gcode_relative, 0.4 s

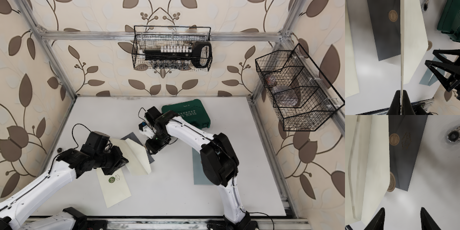R 314 27 93, -1 32 -95, 74 -63 -23, 46. L 235 139 136, 33 -50 -80, 47 -65 60, 2. Camera -124 -58 887, 63 0 -78, 0 -100 0

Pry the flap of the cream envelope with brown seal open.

T1 G91 G1 X-1.8 Y2.4 Z1.1 A0.0 B0.0 C0.5 S46.2
T2 G91 G1 X-1.0 Y0.4 Z-0.4 A0.0 B0.3 C-0.3 S0.0
